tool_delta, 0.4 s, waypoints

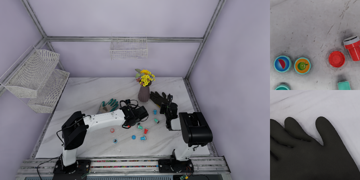R 239 803 527, 2 43 90, 100 7 -5, 41. L -23 768 401, -6 83 55, 98 -5 18, 51. Camera 866, 1 77 64, 100 -1 0

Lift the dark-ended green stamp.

R500500500500500500499 L451567489509481497499
